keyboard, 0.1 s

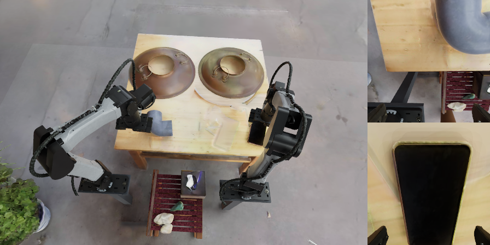R 367 909 467, 0 100 -1, 95 -1 -31, 93. L -185 798 396, -4 99 11, 99 5 -9, 92. Camera 1437, 1 88 47, 100 -1 0

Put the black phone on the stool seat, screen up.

L> a20 r5 w11 q2
